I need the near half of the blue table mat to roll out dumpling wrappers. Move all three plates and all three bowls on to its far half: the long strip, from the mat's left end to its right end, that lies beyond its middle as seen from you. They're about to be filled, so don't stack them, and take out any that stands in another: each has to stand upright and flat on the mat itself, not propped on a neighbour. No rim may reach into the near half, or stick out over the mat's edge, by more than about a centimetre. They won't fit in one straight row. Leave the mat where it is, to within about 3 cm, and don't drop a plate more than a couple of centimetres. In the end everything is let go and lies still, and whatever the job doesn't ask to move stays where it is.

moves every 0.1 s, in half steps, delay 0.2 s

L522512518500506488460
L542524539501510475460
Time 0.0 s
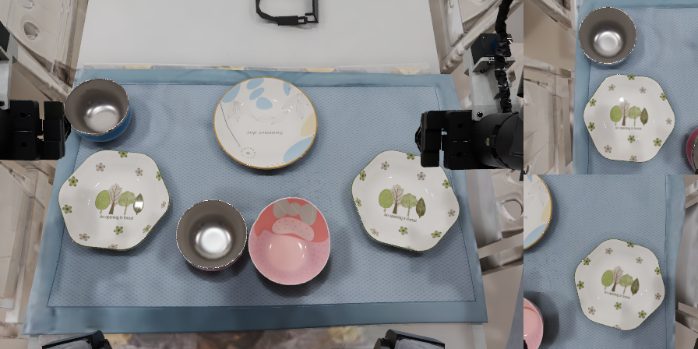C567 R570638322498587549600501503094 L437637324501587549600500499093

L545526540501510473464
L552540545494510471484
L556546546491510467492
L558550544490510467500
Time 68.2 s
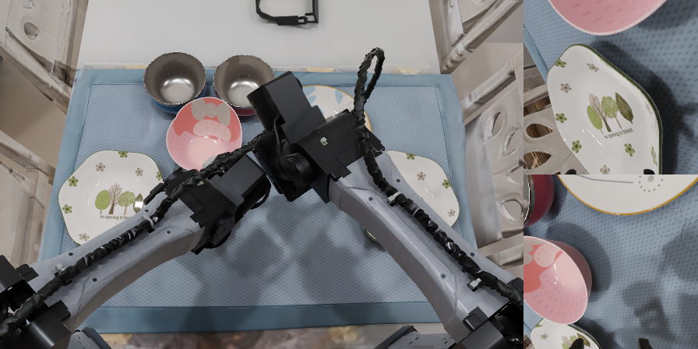C567 R513673328482591537554540426031 L470690316450575544556566450037

R494486509 L479512465509484517500
R494488509 L476510470507488517500
R497494507 L476508470505490517500
R499500504 L474506472505492517500
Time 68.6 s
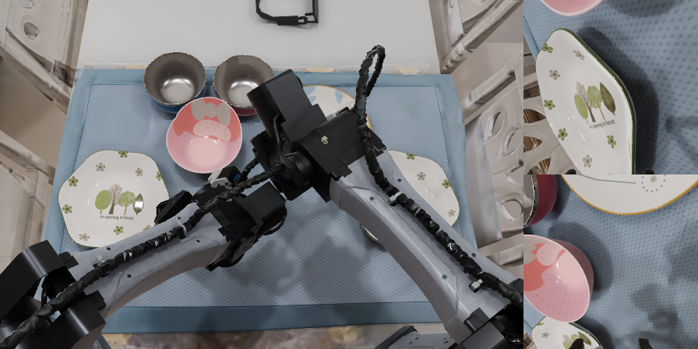C567 R512671329482591538554541427031 L472693312446571545557570457037

L476506472505492517500
L475506474503494518500
L473502477503494518500
L470498481501496516500
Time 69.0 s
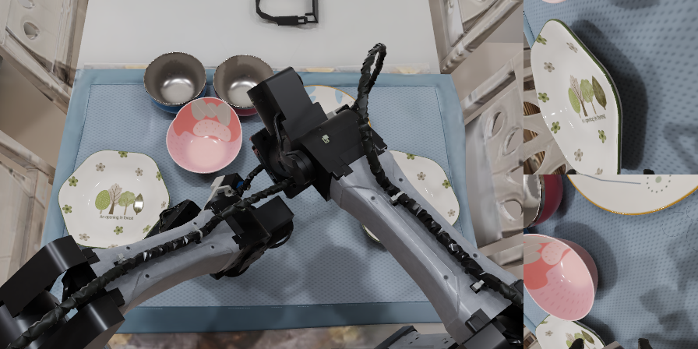C567 R512671329481591538554542427031 L473695310444569545557572460037

L468494484501496516500
L469494486499498516500
L469494486499498516500
L471494487499500516500
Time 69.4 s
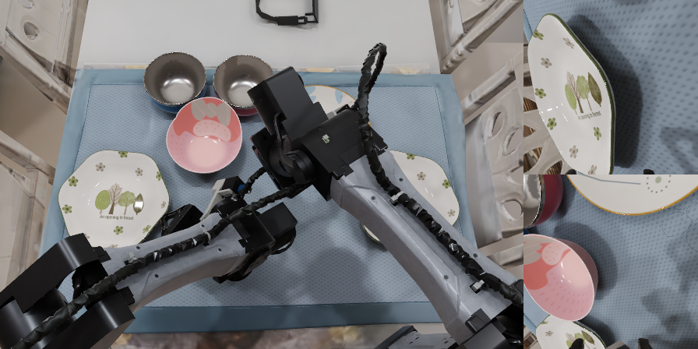C567 R512671329481591538554542427031 L473696310443569545557573462037

L475494489499500515500
L484496493498500509500
L491496498
L496498499
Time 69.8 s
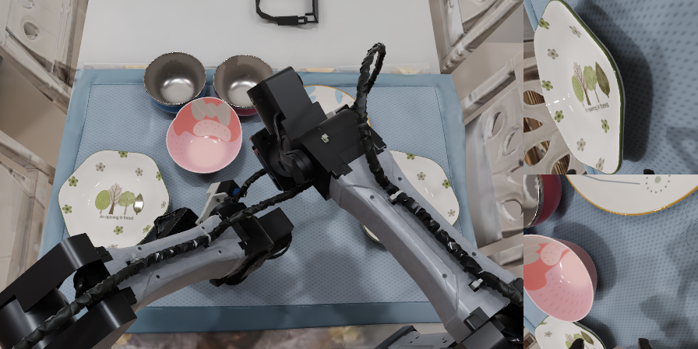C567 R512671329481591538554541427031 L470695308438565544553576462037

hold
hold
hold
hold
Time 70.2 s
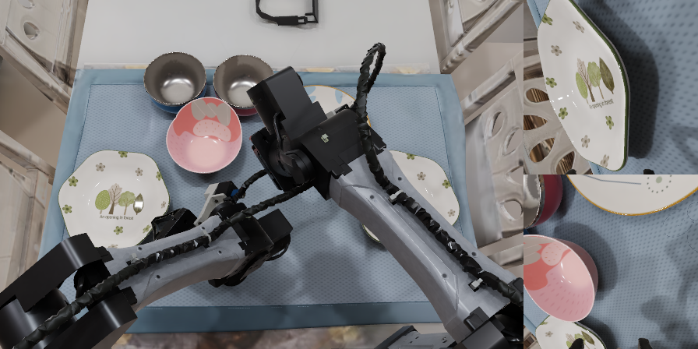C567 R512671330481591538554542427031 L469695308438565544552576462037

L503514514505500495500
L503528526510500488500
L492540532510500490500
L485544536507502493500
L490532533507504493500
L494526530505504495500
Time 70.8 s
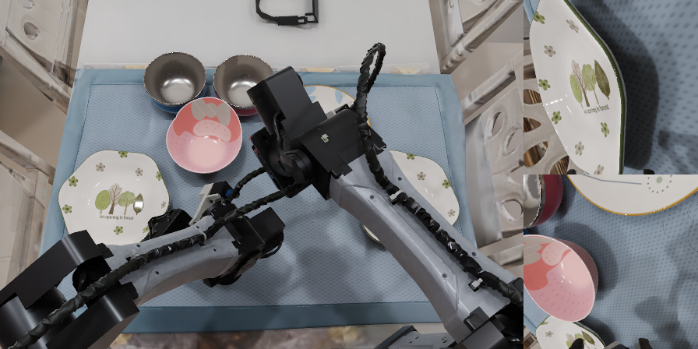C567 R512671330481591538554542427031 L466700309438565544553576463037

L496522529505504495500
L495520527503504495500
L494518524
L496514521502504498500
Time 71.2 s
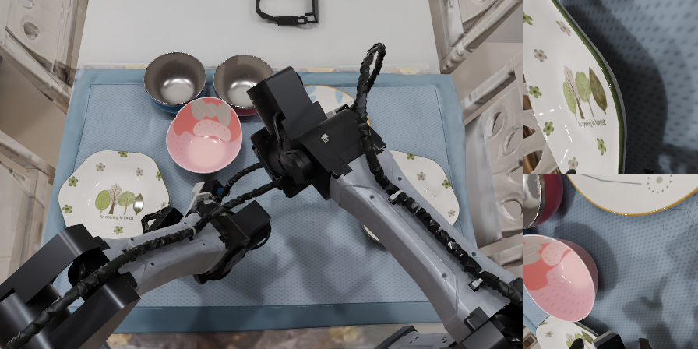C567 R512671330481591538554542427031 L462704312438565544554576463037

L498512521
L500510518
L497510515502502500500
L494510513
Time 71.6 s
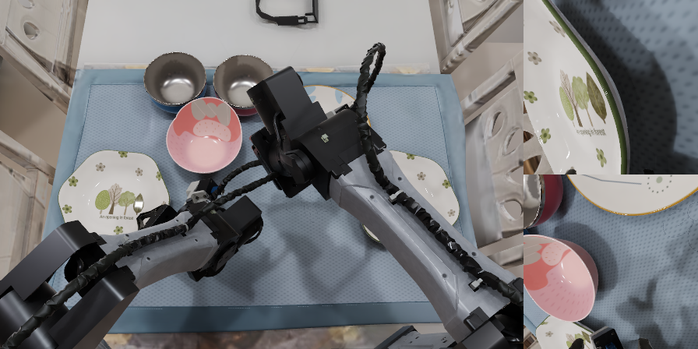C567 R512671330481591538554542427031 L460705313438565544553576462037

L496508513
L500506512
L507504513
L507504513
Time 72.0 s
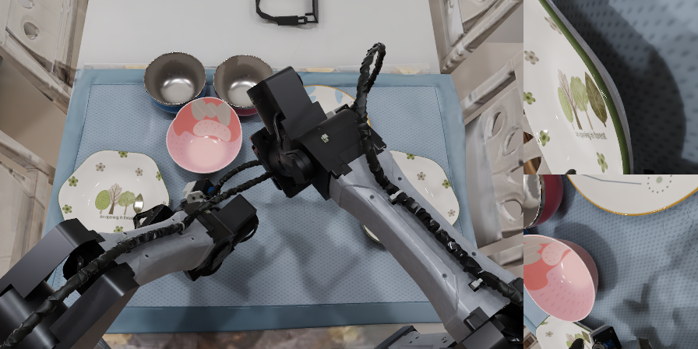C567 R512671330481591538554542427031 L459706313437565543552576461037

L506502511
L506502509
L503502506
L503502504
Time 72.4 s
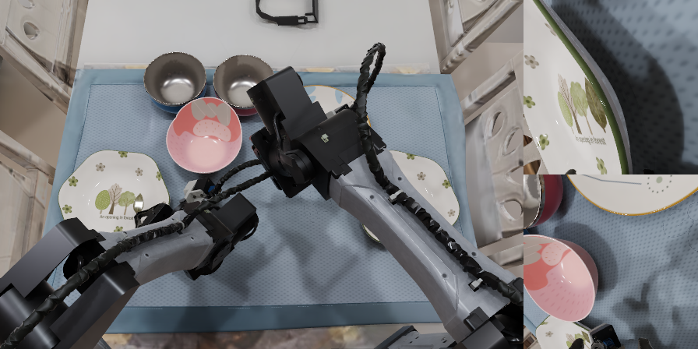C567 R512671330481591538554542427031 L459707314438565545552576462037

hold
hold
hold
hold
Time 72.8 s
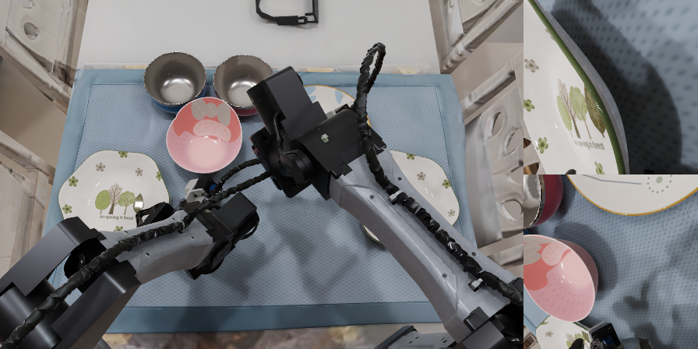C567 R512671330481591538554542427031 L460707314439565545553576462037

L504502497498500500482
L505508495498500500482
L506506497498500500470
L506504497500500500479
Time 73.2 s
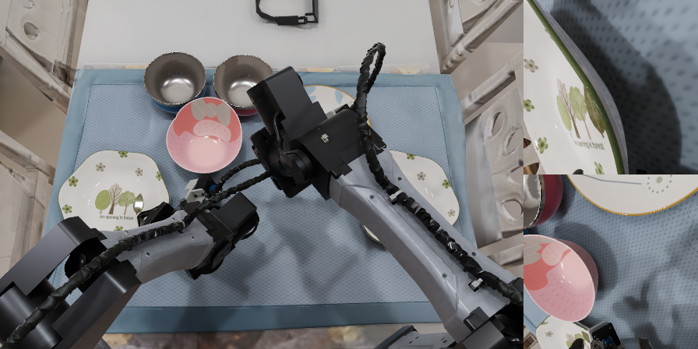C567 R512671330481591538554542427031 L460707314438565545552576462020

L506500499502500498494
L506498499
L504498499
L504498499
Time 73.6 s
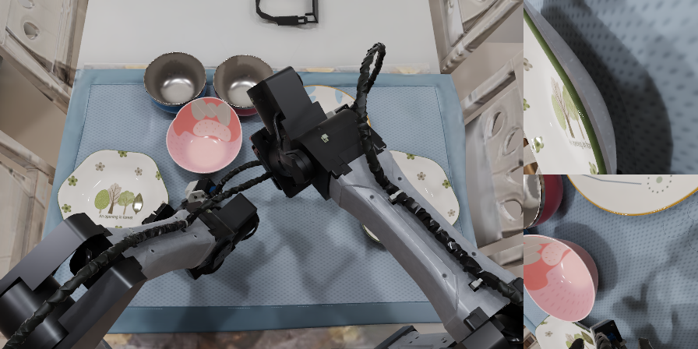C567 R512671330481591538554542427031 L460708314438565544552576461004

L504498499
L504498499
L507480503496508503497
L508460509493518507497
L509442515496528503497
L511426522504536497497
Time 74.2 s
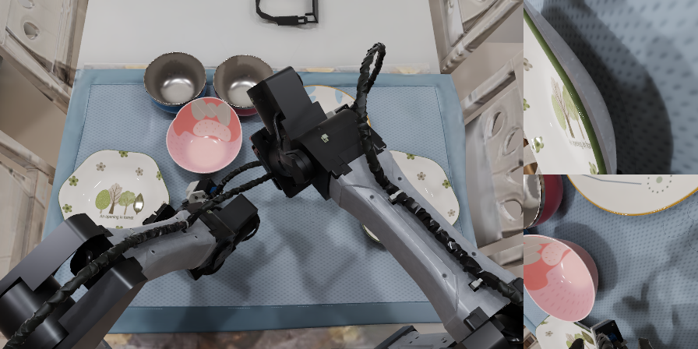C567 R512671330481591538554542427031 L460707314440566545551575458004

L503422534509542494497
L494430542511546496497
L487444556508548500497
L488450565509552502497
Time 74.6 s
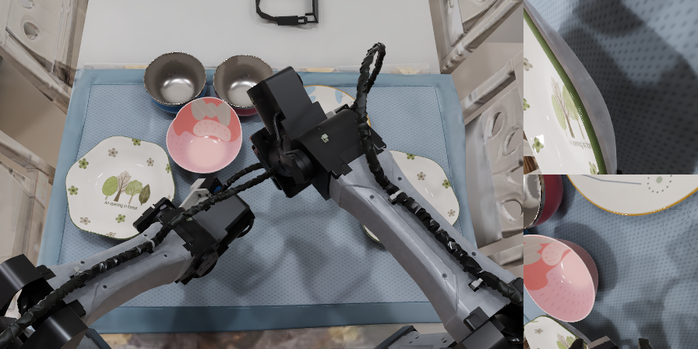C567 R512671330481591538554542427031 L461699316452569555548573451004

L490454575511556506497
L492454583515558505497
L488456586518556507497
L485454589522554506497
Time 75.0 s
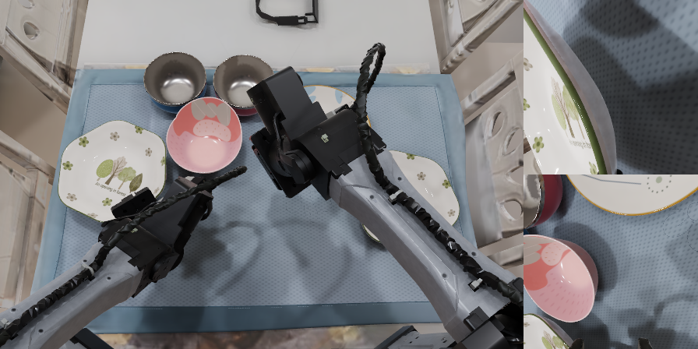C567 R512671329481591538554542427031 L455697320463571560535571439004

L484452593525550503497
L486448593529546500497
L501442586532538498497
L504444583534534497497
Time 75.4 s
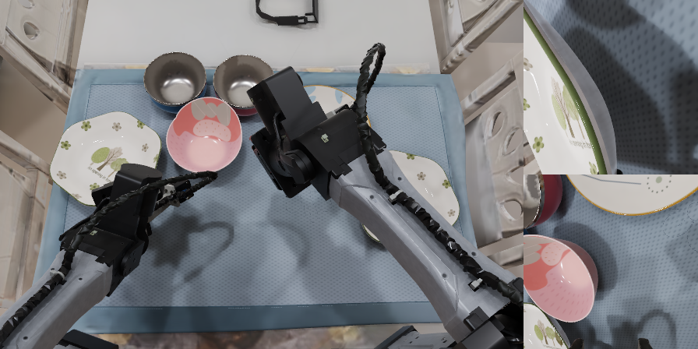C567 R512671329481591538554542427031 L447699326473573562522568430004

L505448578532528496497
L499452576532524496497
L496448572532520496497
L501446567534518495497
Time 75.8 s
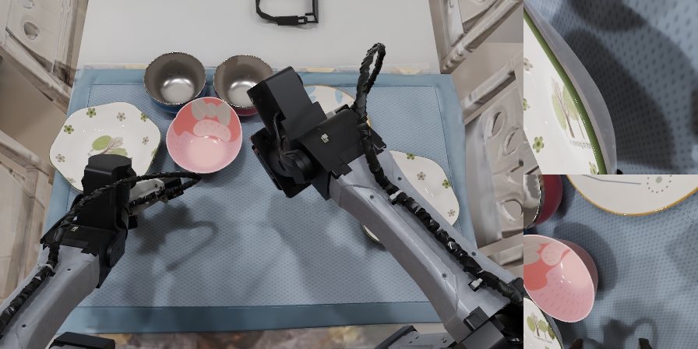C567 R512671329481591538554542427031 L444700330480574565515567428004

L502446563534516495497
L503448558532512498497
L501452555532510498497
L498456553530510498497
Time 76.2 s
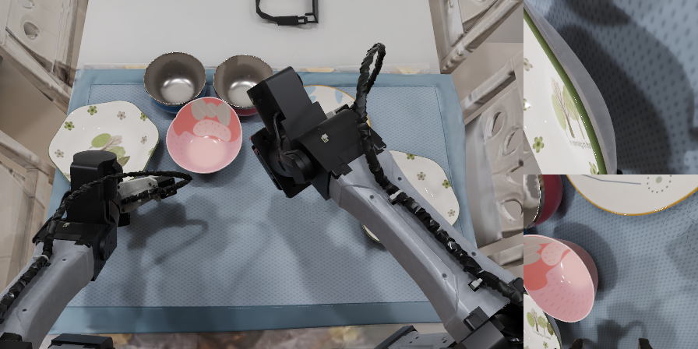C567 R512671329481591538554542427031 L443702332483574565512567427004

L498452551532508496497
L502446553532508496497
L507440556534508497497
L509438555534508497497
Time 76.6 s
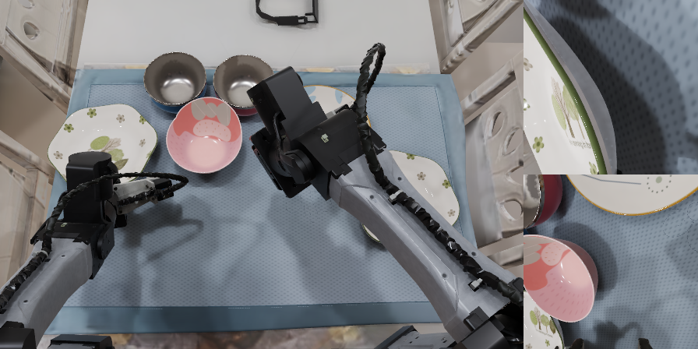C567 R512671329481591538554542427031 L441704331484575564511566426004

L507438554534506497497
L507440554534506497497
L506442552532506496497
L503446546530504498497
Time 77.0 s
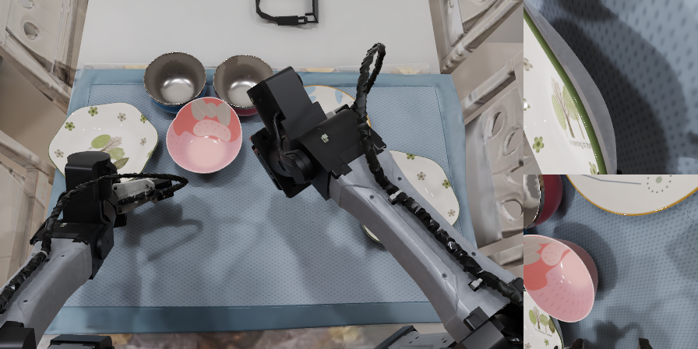C567 R512671329481591538554542427031 L442703332485574566510567427004

L501452538524502499497
L502458532520500500497
L501466526516500499497
L500470520514500499497
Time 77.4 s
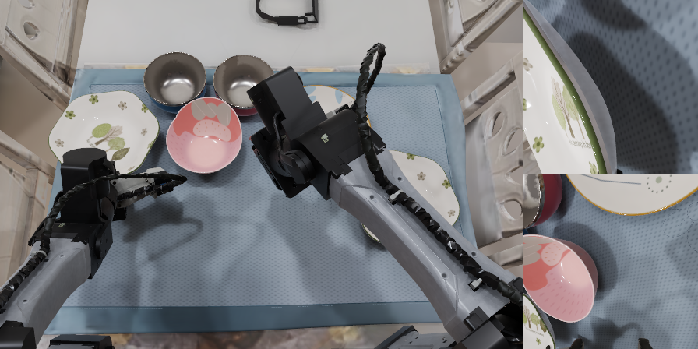C567 R512671329481591538554542427031 L442700336487569571510572431004

L501476516510500498497
L500482510508500498497
L499490506
hold
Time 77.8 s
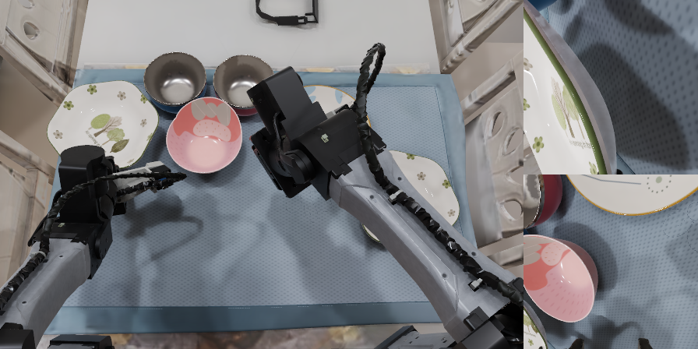C567 R512671329481591538554542427031 L442697338487565575510576435004

L500504498
L500504498
L500504498
L500504498
L500504498
L502504498
L500504498
L500504498
L500504498
L502504498
L501512506502498502497
L503520514509498502497
L502534512506498501497
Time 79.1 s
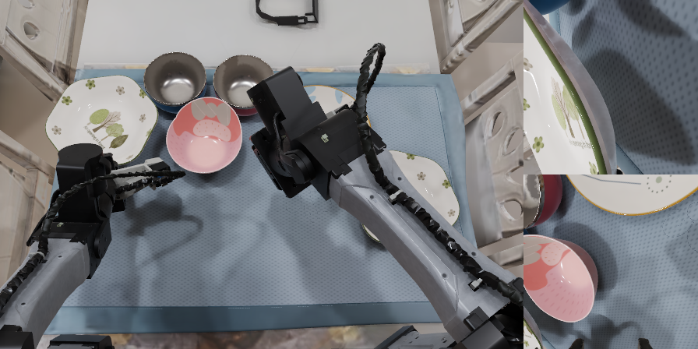C567 R512671329481591538554542427031 L442696339488564576510577437004

L501546504
L501546494
L500540492
L500532492498498500497
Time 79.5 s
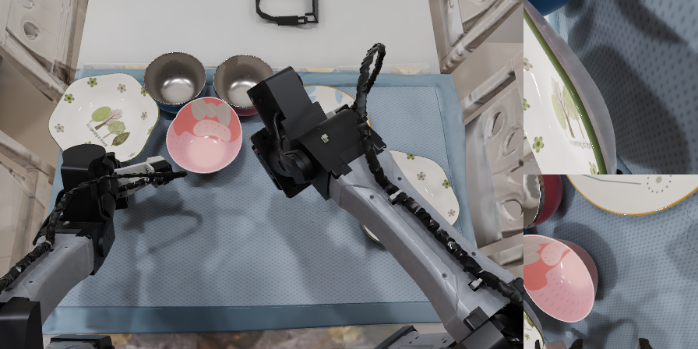C567 R512671329481591538554542427031 L442701341487563577510578438004

L500528492
L500528490
L501532485496498501497
L500536482492498502497
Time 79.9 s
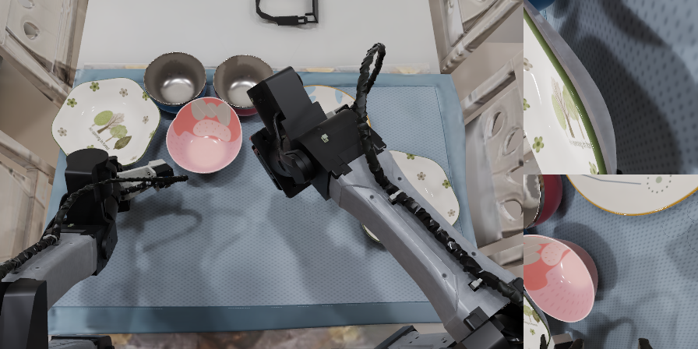C567 R512671329481591538554542427031 L442703341487562577510578439004

L500534482492498502497
L500530482492498502497
L501526484494498501497
L501524484
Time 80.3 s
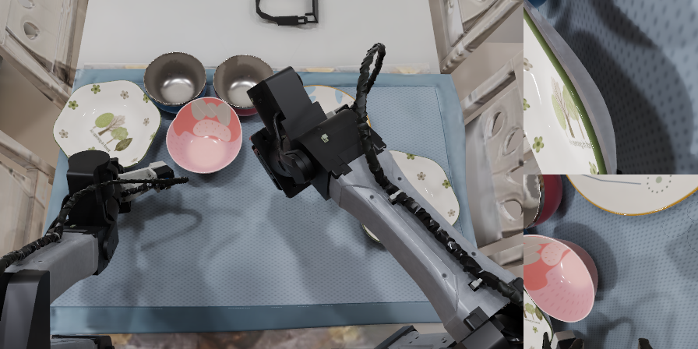C567 R512671329481591538554542427031 L442705341487563577510578438004

L501524484
L500524482494498501497
L500524482494498501497
L501522484494498501497
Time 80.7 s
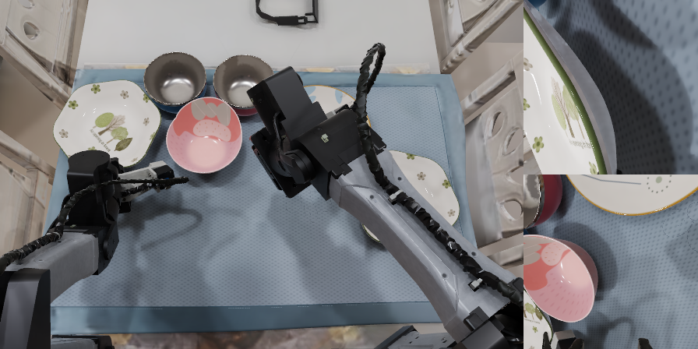C567 R512671329481591538554542427031 L442705341487563577510578438004

L498512492
hold
hold
hold
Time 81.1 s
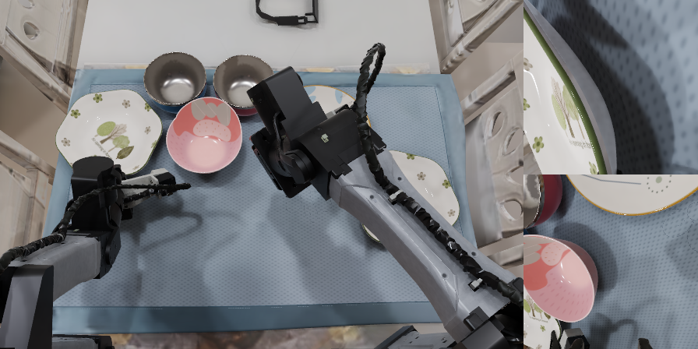C567 R512671329481591538554542427031 L442708339486565575510576436004

hold
hold
hold
R511508494494490489507 L500500500500500500523
R524518489489480476507 L500500500500500500523
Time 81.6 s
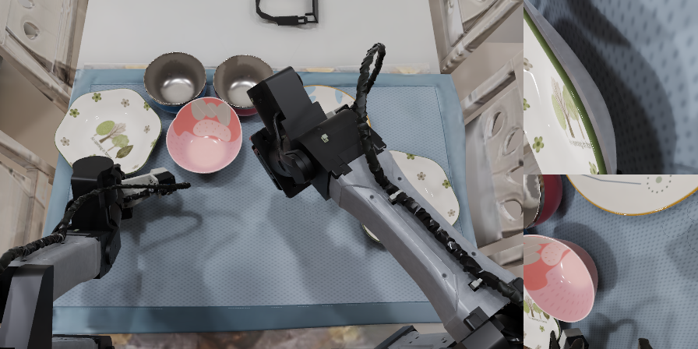C567 R512671329481591538554542427031 L442708339486564575510576436004

R536524485484472462500 L502504498498500500516
R540520486485468456500 L502514489492502500500
R542512488487466456500 L502516487492502500500
R544512487487464454500 L502516487492502500500
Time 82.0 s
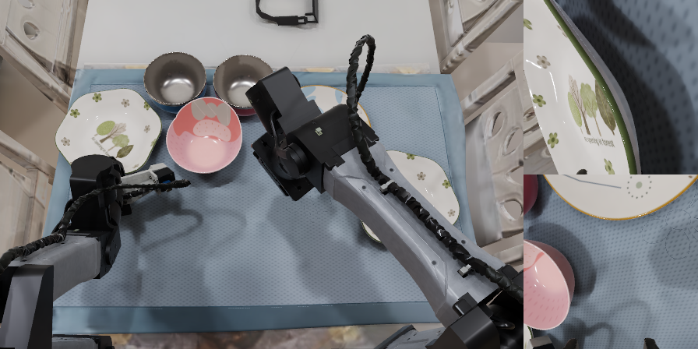C567 R516676327490595529566528430038 L442706341486561578510579440026

R544510487487464456500 L500520457480500502500
R542510488487464456500 L500526429470498504500
R533504491491472465500 L500526427470498504500
R535504491491472463500 L504514416472500501500
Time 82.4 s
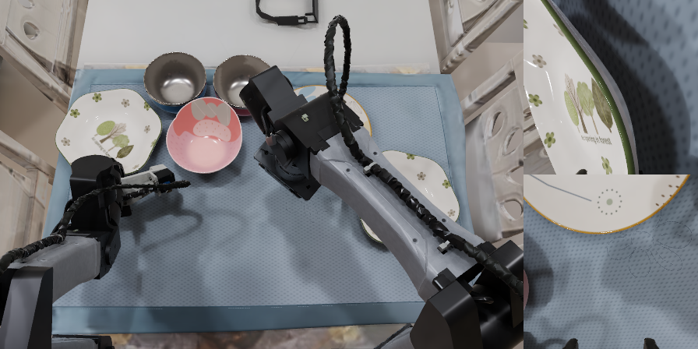C567 R521680326505598521579509440038 L442705339485563576510578438026

R539504492490470459500 L505502409472500501500
R529500494493474467500 L505506424476500501500
R529500492491472467500 L505494432478500500540
R531502492491470465500 L503494434472500501540
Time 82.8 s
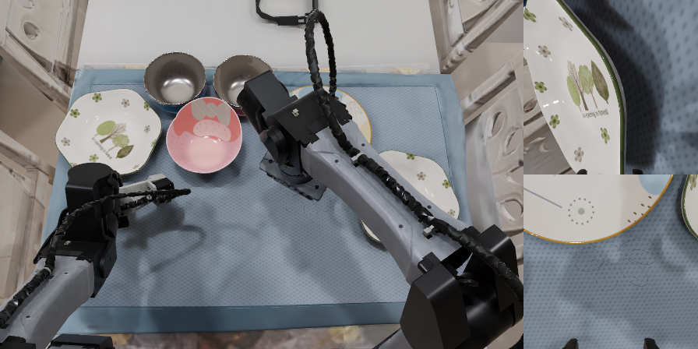C567 R526683324518597517586493449038 L443697332485563576510578438026

R525500493492474469500 L501492445476500501540
R527504491491474467500 L503464465484500501528
R529506490489472465500 L500458471486500501518
R529506490489474465500 L503460473486500501505
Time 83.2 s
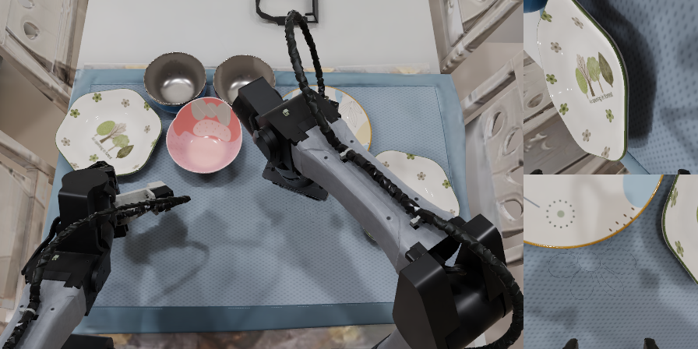C567 R530685323527595516589481460038 L444691327486566574510575435088

R532510488487474464500 L503448483494500499500
R536512485486472462500 L502446491498500498500
R533510483487474464500 L501452496500500498500
R538512484486470458500 L501474494
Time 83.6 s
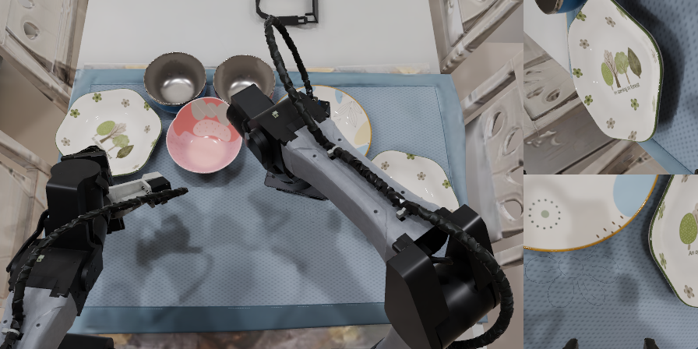C567 R533687323537591515590468470038 L445680327486564576510577437092

R542512488484466452500 L500498490492500500500
R546514487484464448500 L499514486490500500500
R547512489483462446500 L500514488490500502500
R542510488484464450500 L500512490492500502500
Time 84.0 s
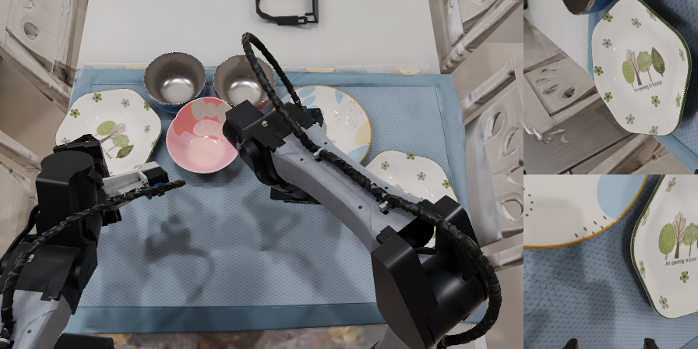C567 R538690321551585515586451485038 L445675328486562578510579439092

R538506488485466456500 L500512490492500502500
R531504490486472462500 L500510492492500500500
R525500493488476470500 L501506494
R519500494491478473500
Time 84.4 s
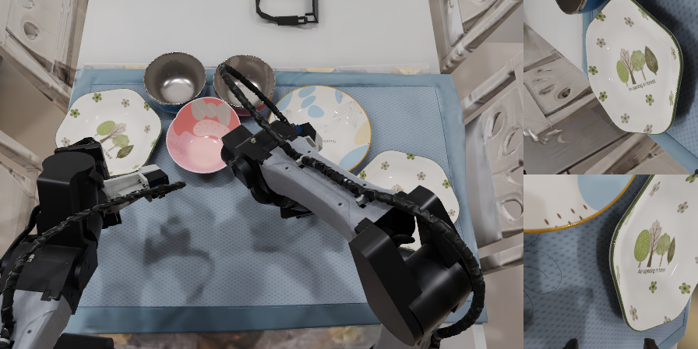C567 R543693319564575517576435501038 L445677326486564576510577437092

R517502493489480476500
R515502493489482476500
R515504493489482476500
R513500493492486479500
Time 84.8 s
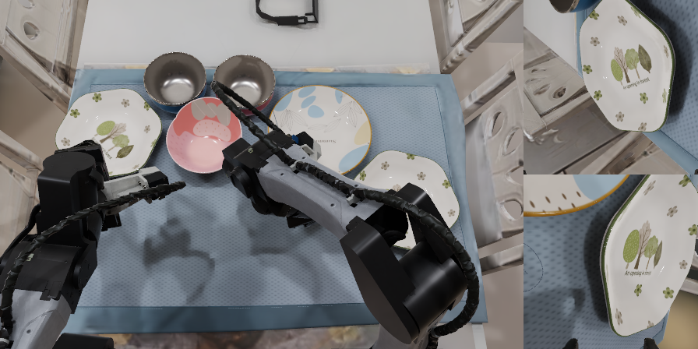C567 R546695317568571518570429510038 L445677326486565575510576436092

R509496496495488485500
R506492501498490488500
R504490499498492490500
R504490499498492490500
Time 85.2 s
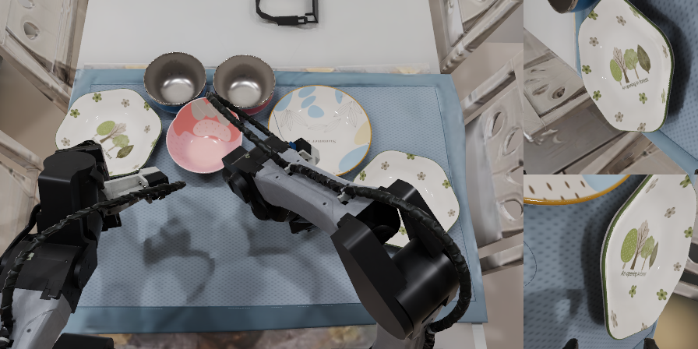C567 R547696317571568519566427514038 L445677326486565575510576436092

R504490499498494490500
R504492497498494492500
R506494497496496493500
R505496495497498494500
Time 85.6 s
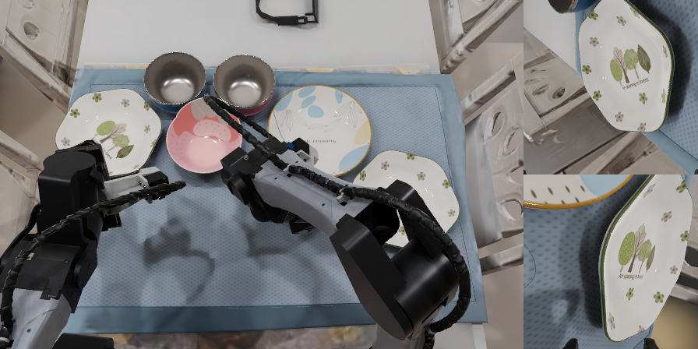C567 R547695317572566521565425515038 L445677326486565575510576436092

R505496495
R504498497
hold
hold
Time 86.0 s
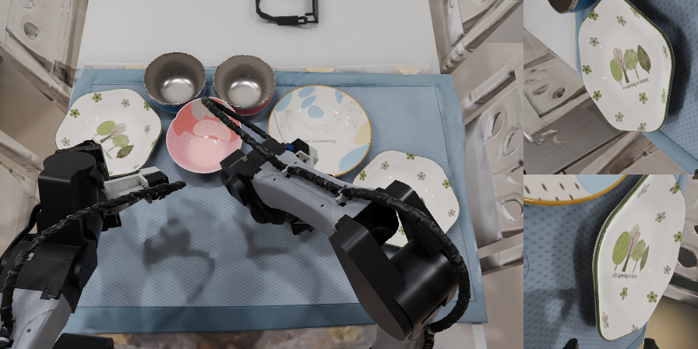C567 R548695317573565521563424517038 L445677326486565575510576436092

hold
R502516510505500503500
R506532519509500506500
R519544523509500506500
R525546524509500506500
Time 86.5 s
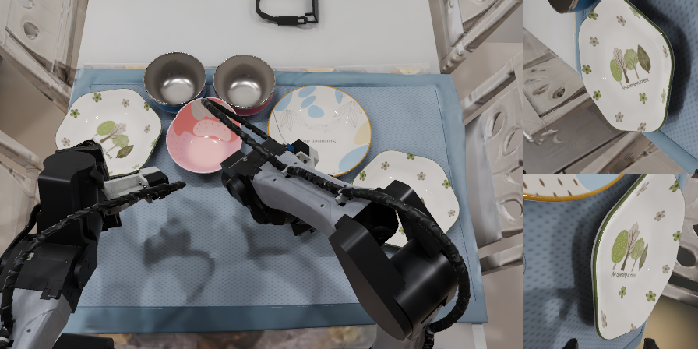C567 R548696317573564522562424518038 L445677326486565575510576436092

R523536524507502507500
R519528525507500507500
R515522524507500505500
R516522519507500503500
